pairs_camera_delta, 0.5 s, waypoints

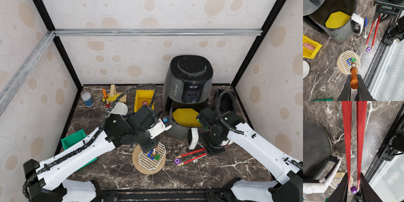R 258 225 753, 1 62 79, 26 76 -60, 25. L 14 163 674, 45 35 82, 46 69 -55, 15. Camera 884, 1 -63 -78

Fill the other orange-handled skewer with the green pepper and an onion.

R: rotation rx=-0.1 ry=+0.0 rz=+0.0 grip=-11 | L: position x=+16 y=+1 z=+16 rotation rx=+0.6 ry=+0.9 rz=-0.7 grip=-15
